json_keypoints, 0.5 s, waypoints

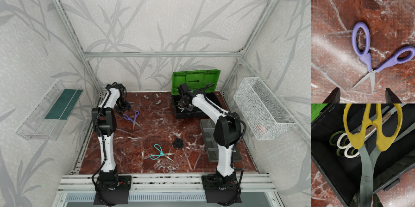R 458 -157 147, 44 -14 -89, -55 -83 -14, 15. L 439 287 89, -4 -12 -99, 68 -73 6, 53. Camera -111 52 879, 63 1 -77, 0 -100 -1
{"right": {"points": [404.9, -139.9, 253.6, 467.4, -142.7, 149.6, 448.2, -171.6, 144.8]}, "left": {"points": [443.2, 301.1, 208.2, 463.8, 260.5, 91.3, 414.0, 313.5, 86.9]}}

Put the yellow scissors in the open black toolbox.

{"right": {"points": [460.7, -184.1, 246.0, 525.6, -226.8, 153.9, 508.3, -234.8, 147.6]}, "left": {"points": [443.2, 301.3, 208.2, 464.1, 260.3, 91.4, 413.8, 313.9, 86.8]}}
